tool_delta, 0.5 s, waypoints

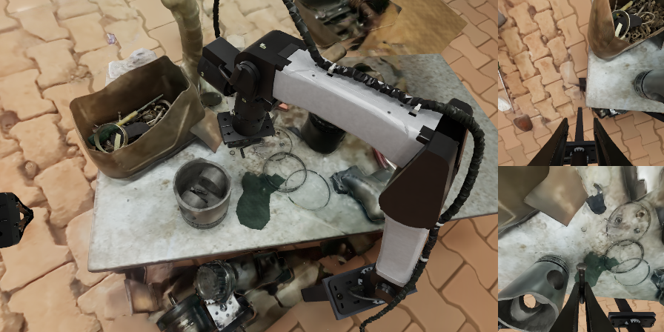R 44 477 317, -3 99 11, 96 -1 28, 10. L -295 409 115, -9 91 40, 97 0 23, 36. Camera 623, 11 87 48, 99 -13 0

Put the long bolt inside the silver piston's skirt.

R443430443506502457495 L500500500500500501501
